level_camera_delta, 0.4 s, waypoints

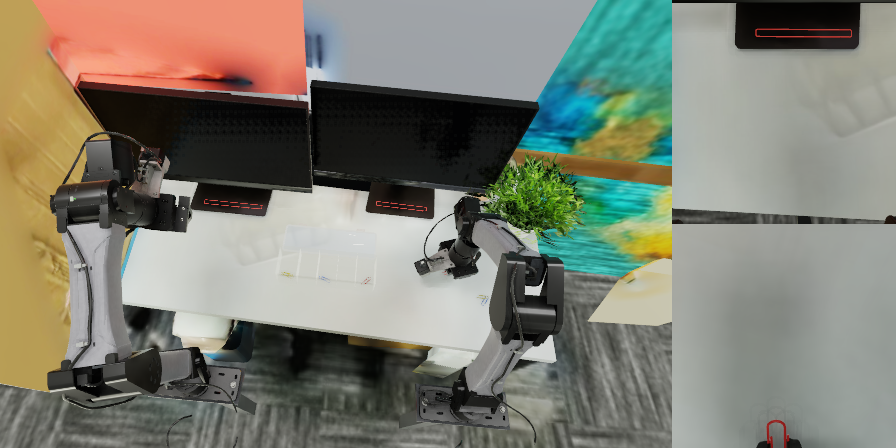R 332 953 415, 0 100 -1, -26 1 97, 8. L -329 661 409, 2 88 48, 100 2 -8, 91. Camera 966, 2 86 51, 100 -2 0

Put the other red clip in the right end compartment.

R429422490503518510494 L500500500500500500501
